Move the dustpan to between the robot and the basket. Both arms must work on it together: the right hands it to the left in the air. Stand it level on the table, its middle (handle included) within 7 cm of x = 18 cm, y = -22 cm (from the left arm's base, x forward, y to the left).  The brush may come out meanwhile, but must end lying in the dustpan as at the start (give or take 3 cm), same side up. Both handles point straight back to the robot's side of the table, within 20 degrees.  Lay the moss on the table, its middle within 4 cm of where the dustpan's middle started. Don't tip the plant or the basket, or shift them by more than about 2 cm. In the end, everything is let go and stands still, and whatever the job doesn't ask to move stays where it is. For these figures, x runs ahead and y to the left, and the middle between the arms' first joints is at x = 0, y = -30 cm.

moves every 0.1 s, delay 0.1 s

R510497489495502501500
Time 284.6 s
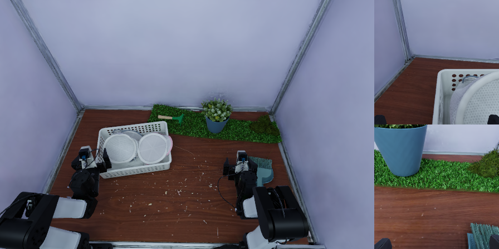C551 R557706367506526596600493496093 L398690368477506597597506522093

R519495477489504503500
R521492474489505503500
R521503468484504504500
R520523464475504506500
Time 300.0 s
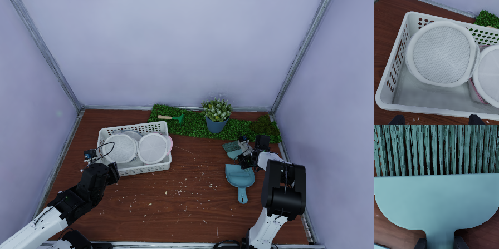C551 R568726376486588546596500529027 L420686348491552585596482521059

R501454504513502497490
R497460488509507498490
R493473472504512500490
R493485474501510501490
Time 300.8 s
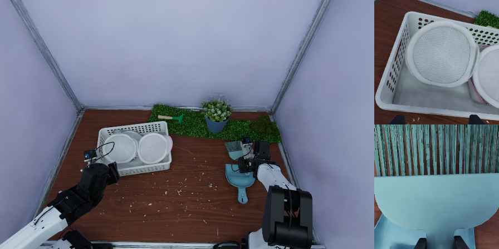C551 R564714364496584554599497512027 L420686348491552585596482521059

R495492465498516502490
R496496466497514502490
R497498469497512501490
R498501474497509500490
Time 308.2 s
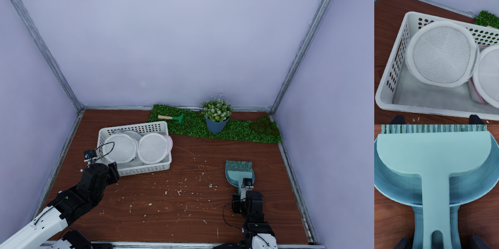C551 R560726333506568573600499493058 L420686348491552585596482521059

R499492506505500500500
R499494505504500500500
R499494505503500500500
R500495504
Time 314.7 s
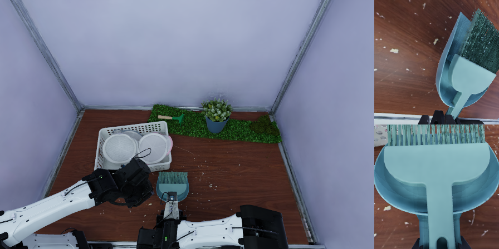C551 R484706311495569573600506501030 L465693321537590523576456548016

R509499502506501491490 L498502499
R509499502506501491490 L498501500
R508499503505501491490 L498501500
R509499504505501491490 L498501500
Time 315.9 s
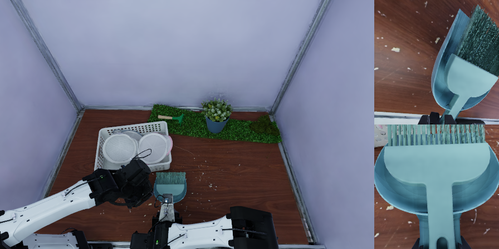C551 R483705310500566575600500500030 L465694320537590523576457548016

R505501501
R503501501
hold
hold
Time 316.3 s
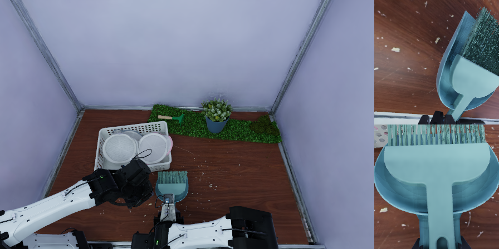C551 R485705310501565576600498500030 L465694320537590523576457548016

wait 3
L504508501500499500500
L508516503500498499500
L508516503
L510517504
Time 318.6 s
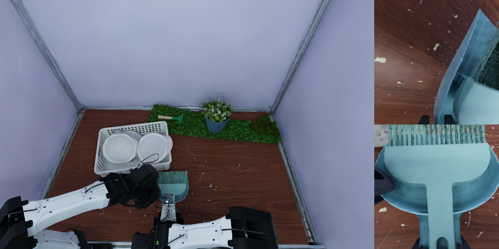C551 R485706310501565576600498501030 L470705323538590523575456549016

hold
hold
hold
hold
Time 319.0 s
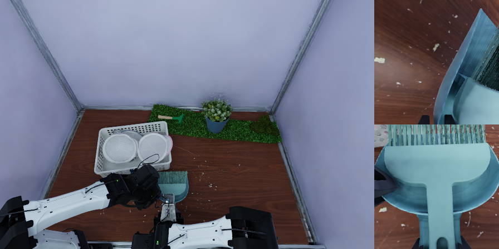C551 R485706310501565576600498501030 L471705323538589524574455550016

hold
L500501500500500500484
L500501500500500500484
L499501500500500500493
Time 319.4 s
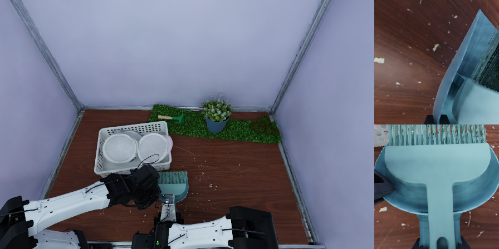C551 R485706310501565576600498501030 L471705323538589524574455550007

L499500500500500500494
L499500500500500501494
R500500500500500500533
R500500499500500500533
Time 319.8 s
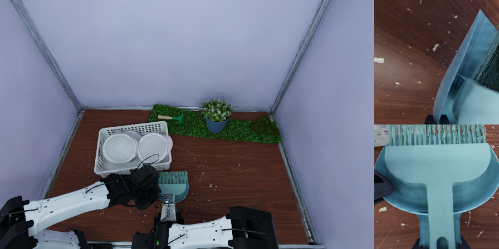C551 R485706310501565576600498501041 L471706323538590524574455550007

R500500500500500500521
L501498500
L502498500
L502497500
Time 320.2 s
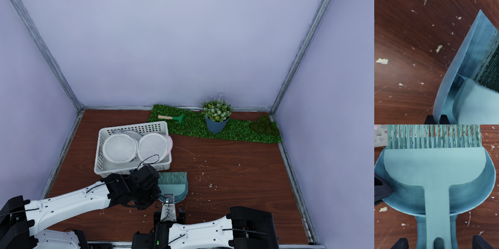C551 R485705310501565576600498501062 L470706323536590524575457550007

R500486496 L502498500
R500471493 L501498501
R499471493 L501497501
R510469494 L501498501
R524473497 L501498501
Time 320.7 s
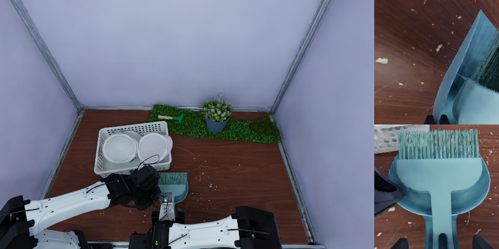C551 R484698309499565576600500501062 L470706323536590524575457550007

R537478501 L491501500
R544486504 L481504499
R550494507500501496500 L472507497
R535499506500501496500 L477504498
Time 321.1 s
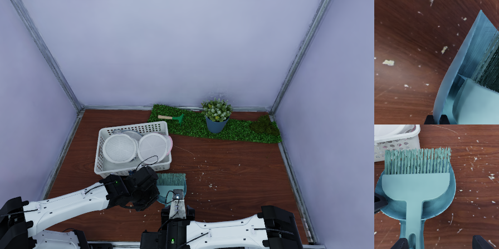C551 R496691309498565576600502501062 L465708322535591524575458551007

R532499511500502496500 L478503498501500498494
R533500515500502496500 L477504497
R540500518500502496500 L470508496500500499494
R537498523499503498507 L471508496
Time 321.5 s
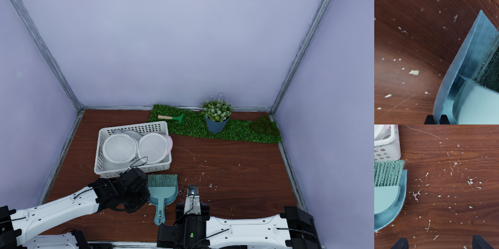C551 R508690314503565576600500496062 L457710322535590525574457552007

R532499526499504498507 L475510496500501499494
R528501529498504498500 L476511495
R516504519498501498500 L484508496
R513503520497500499505 L490509497
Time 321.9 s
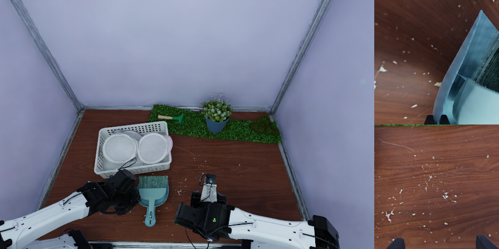C551 R522689323511564576599499486068 L448714321533591526574458553007

R513503523497501499505 L493511498500502498494
R520503531497504500500 L492515498
R512503523 L494511499
R510502524498499501505 L498509501501501496494
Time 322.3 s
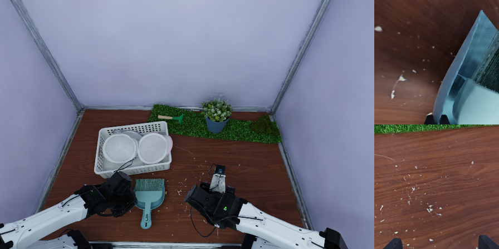C551 R531689330519566573597497478073 L445718320532592524575460553007

R510502526498499502505 L500509502501501496494
R518501533499502502500 L499512502501501496494
R509500526 L500509502501501497494
R507500527500499503505 L502507502501501497494
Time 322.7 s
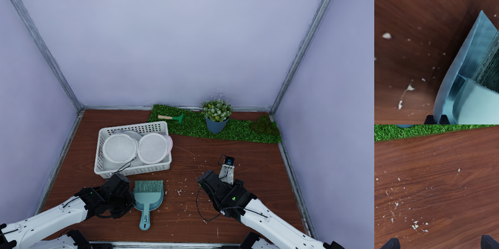C551 R539690338524567570596496471077 L444722320533591525574459553007

R508500531500499503505 L503506502501501497494
R516500537500502503500 L503507501
R508500530 L502507500
R506498533501499503505 L502504500
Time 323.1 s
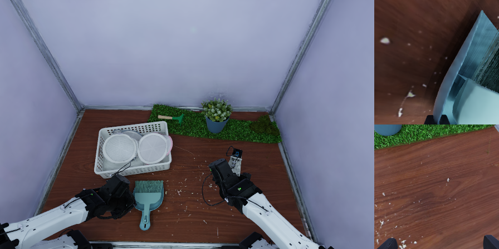C551 R548691345529569567593495465082 L444723320534591526574458552007

R508495537502500504505 L502502500
R514494544503503504500 L501502499
R508491537504501505500 L501503499
R506491539505500505506 L501503499499500498514
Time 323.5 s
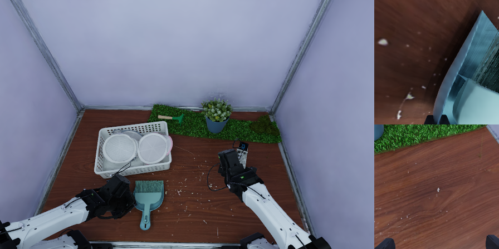C551 R554693352533571563591494459086 L444723321534590526574457552007

R509492542505500504506 L501502499499500499509
R515494548505502504500 L500501499499500499506
R509493539505501503500 L499502498
R508492540506501503500 L496497497
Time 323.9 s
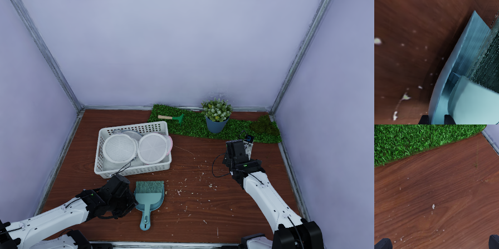C551 R561694361536572560589494454092 L445723321536590526573455552015

R510492544506501503500 L494491495
R516495551505503503500 L492486493
R512496541505502503500 L494486495
R511496540505501503500 L492480496
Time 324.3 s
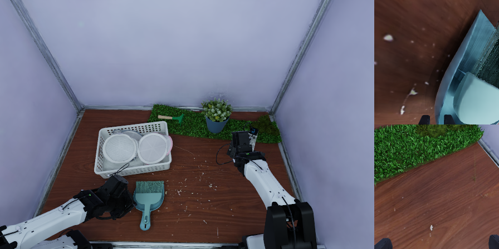C551 R567695371539572557586494449092 L443722319536590525573456552015

R512496543505502503500 L490476496
R517497551505503503500 L488471495
R513499541505502503500 L491477494
R511501540505502502500 L488477491499501502509
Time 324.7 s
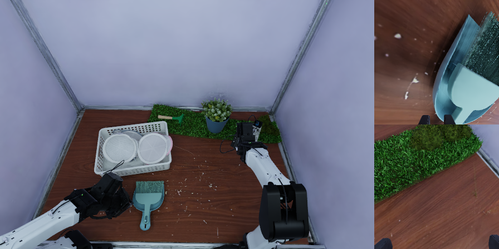C551 R573696380541572555583495445092 L441715319537589527572454552015

R512501542505502502500 L484474489498501502509
R517502551505503502500 L481466490499501501505
R514502541505503502500 L486472492
R514503540504503502500 L485474488498502502506
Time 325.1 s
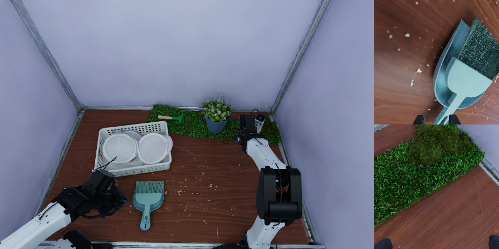C551 R579698390544572553580495441092 L437707319537589528572454552024

R513503542504503502500 L484475485497502502506
R518505549504504502500 L481468486498502502500
R515508536502504502500 L486473488
R516511533501504502500 L491484489498503501500
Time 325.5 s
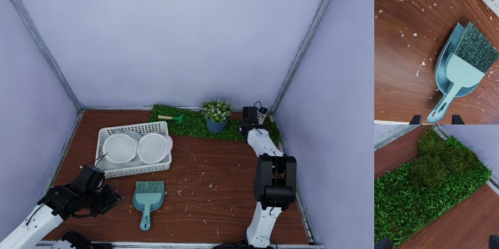C551 R584698402546571553578497438092 L432699317536589528572454553029

R516511535501505502500 L496495489497503501500
R519511541501506502500 L497497492
R517512532501505502500 L499495495
R515513525500505501500 L499495497
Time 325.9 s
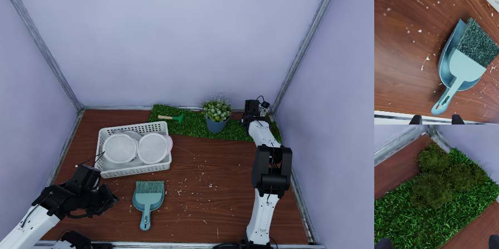C551 R588700412547571552575498434092 L431699315536590524573457552029

R513512521500505501500 L499494498
R512510524501505501500 L500495500
R512511521500504501500 L500497500
R511512516500504501500
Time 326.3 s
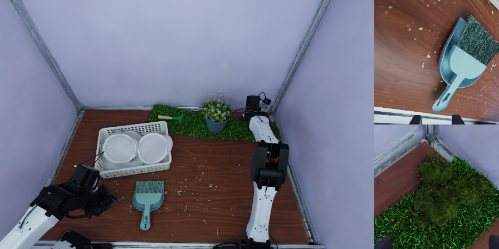C551 R591701418549572550573498432092 L431697314536590524574456552029

R510511513500503501500
R509510512500503501500
R508510512500503500500
R508510513501503500500
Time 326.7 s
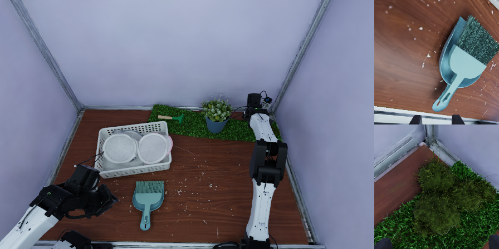C551 R593702421549572549572497431092 L431698314536590524574457552029

R508511512500503500500
R507511510
R506510508
R505510505
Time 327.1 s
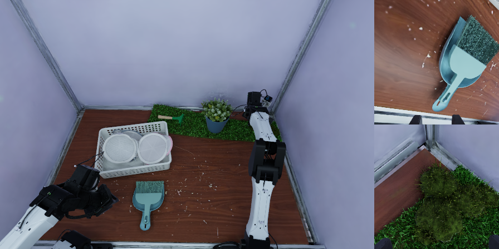C551 R594703423550572548571497430092 L431697314536590524574457552029

R504509505
R504508506
R504508506
R504507506
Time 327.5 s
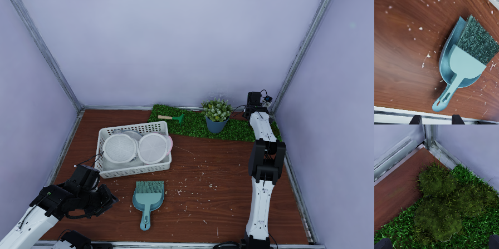C551 R594704423550573547571496430092 L431697314536590524574457552029

R503504504
R502499504
R500495504503500500500
R500496503
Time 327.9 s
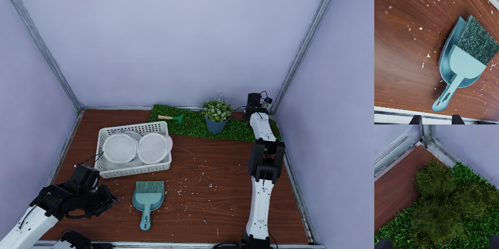C551 R595706423550573546570497429092 L431697314536590524574457552029

R500497502
R499498501
hold
hold
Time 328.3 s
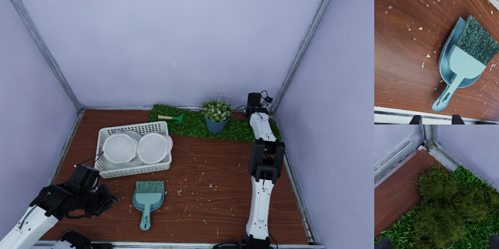C551 R595705424551572548570498429092 L431697315536590525574456552029

hold
R504513502500502500500
R507524505500503500500
R509530506499503500500
R509537505498503500500
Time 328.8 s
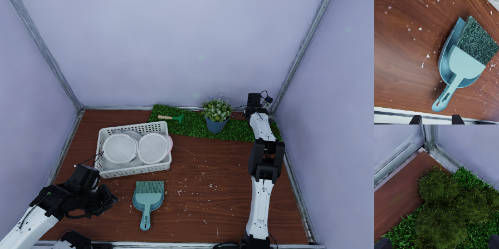C551 R596708425551572547569499428092 L431697315536590525574456552029

R507532504
R505523505
R504514504
R503516502
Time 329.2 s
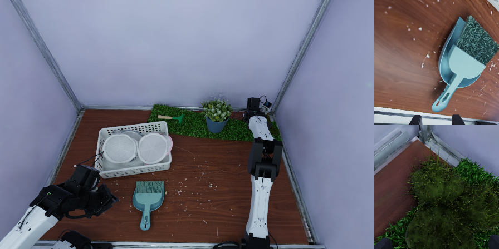C551 R598715427552572547568498427092 L431697315536590525574456552029

R503519500
R504523498
R503525497497501500500
R503525497497501500500
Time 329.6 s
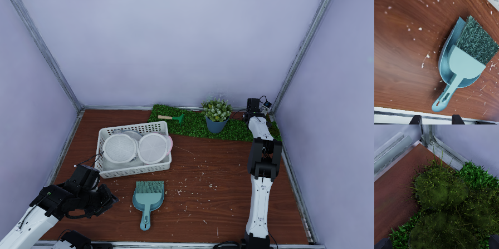C551 R598717428552571548568499427092 L431697315536590525574456552029

R503524497
R502522497
R502519497
R502516497
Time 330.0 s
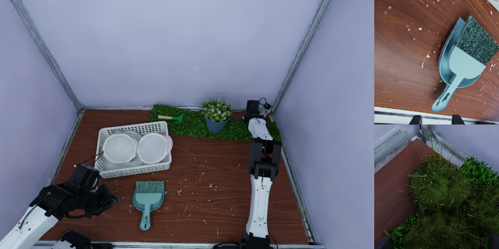C551 R599720428552571548568500427092 L431697315536590525574456552029

R502514496
R502513496
R502513496
R501513496497500500500
R501513496497500500500
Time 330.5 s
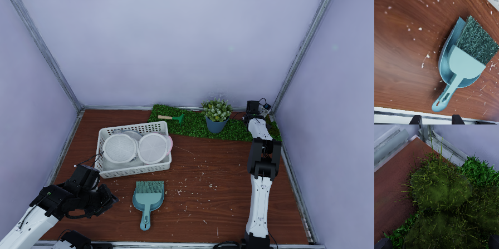C551 R599721428552571547568499426092 L431697315536590525574456552029

R500510497
R500505498
hold
hold
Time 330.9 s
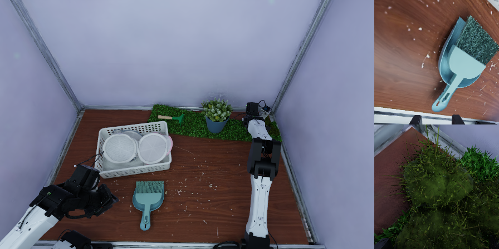C551 R599724427552572546567498426092 L431697315536590525574456552029

hold
hold
R500499499500500500494
R500499499500500500494
R499498500500499501488
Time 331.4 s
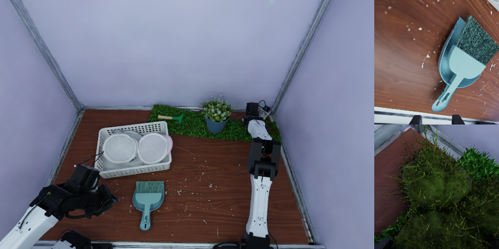C551 R600724427553571545567497426087 L431697315536590525574456552029

R498499500500499501488
R497499500500499501488
R497499500500499501488
R498499500499499501488
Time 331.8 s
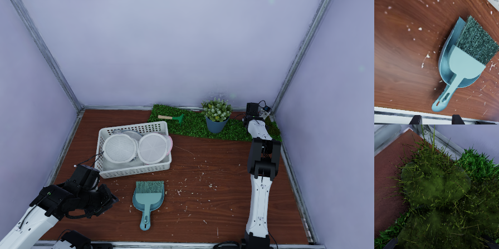C551 R600724427553571546567498426072 L431697315536590525574456552029

R498499500499499501488
R498499500499499501494
R498499500499499501494
R498481501503499501494
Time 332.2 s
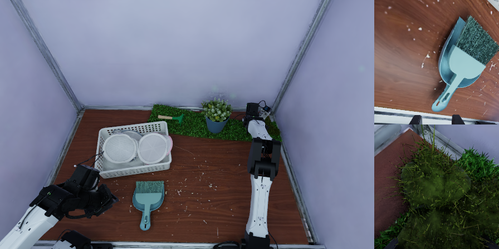C551 R600724427553571546567498426072 L431697315536590525574456552029

R499463503506499500504
R499446504509500499500
R501431507513500498500
R502439508512501497500
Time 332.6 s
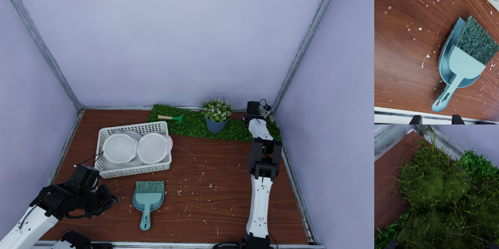C551 R599717427551572548568500427072 L431697315536590525574456552029

R503454507510501498500
R503471506507501498500
R503480505506501498500
R503479506506501498500
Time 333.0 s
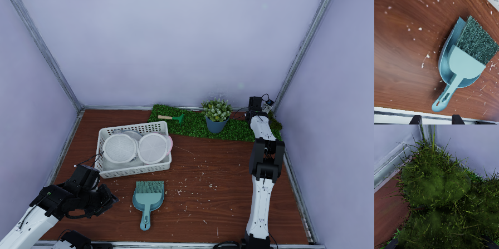C551 R599711427551570550568502427072 L431697315536590525574456552029

R503479506506501498500
R503479506506501498500
R503479506506501498500
R503480506506501498500
R503485505505501498500
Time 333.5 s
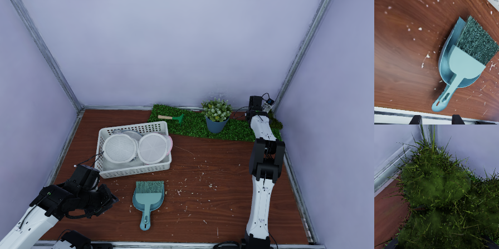C551 R599708428552568552568504427072 L431697315536590525574456552029

R502493503503501498500
R502500500
R501504499
R500505498
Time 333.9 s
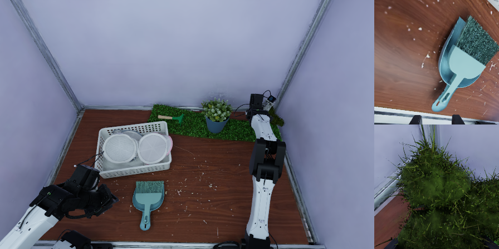C551 R599704429553565555568506427072 L431697315536590525574456552029

R500506498
R499506498
R500506498
R499506498
R499506498
